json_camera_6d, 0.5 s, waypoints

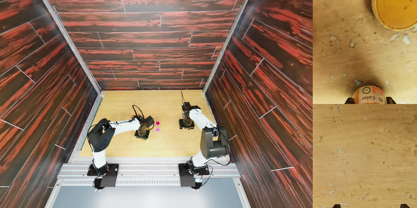R 220 191 861, 1 62 78, 100 -1 -1, 55. L -106 272 886, -1 63 77, 98 17 -13, 32. Camera 884, 0 -62 -79
{"right": {"position": [0.220, 0.191, 0.861], "rotation": [-0.002, -0.782, 0.624, 1.000, -0.007, -0.006], "gripper": 0.055}, "left": {"position": [-0.106, 0.272, 0.886], "rotation": [0.216, -0.754, 0.621, 0.976, 0.173, -0.129], "gripper": 0.032}}

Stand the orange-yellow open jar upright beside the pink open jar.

{"right": {"position": [0.220, 0.191, 0.861], "rotation": [-0.002, -0.782, 0.623, 1.000, -0.007, -0.006], "gripper": 0.056}, "left": {"position": [-0.089, 0.206, 0.859], "rotation": [0.201, -0.759, 0.619, 0.979, 0.159, -0.124], "gripper": 0.018}}
